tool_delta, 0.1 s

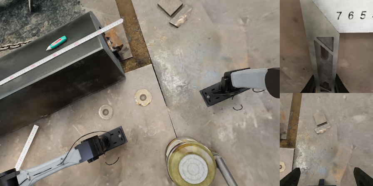R 200 440 387, -17 88 45, 93 -1 37, 92. L -733 817 -344, -3 99 -13, 34 13 93, 31. Camera 855, -15 98 14, 99 15 0

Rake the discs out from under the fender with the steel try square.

R500500500 L498489518499500497496
